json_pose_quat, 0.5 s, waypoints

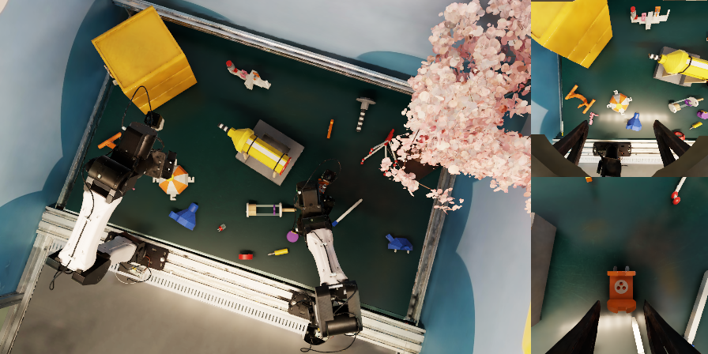R 344 -188 29, 49 -8 -87, -15 -99 1, 56. L 286 264 298, 40 0 -92, 0 -100 0, 91. Camera 173 -67 1404, 12 4 -99, 30 -95 0
{"right": {"position": [0.344, -0.188, 0.029], "rotation": [0.025, 0.963, -0.071, 0.258], "gripper": 0.056}, "left": {"position": [0.286, 0.264, 0.298], "rotation": [0.000, -0.979, 0.000, -0.204], "gripper": 0.091}}

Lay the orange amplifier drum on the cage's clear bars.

{"right": {"position": [0.345, -0.186, 0.029], "rotation": [0.019, 0.964, -0.065, 0.258], "gripper": 0.016}, "left": {"position": [0.286, 0.264, 0.297], "rotation": [0.001, -0.979, 0.000, -0.203]}}
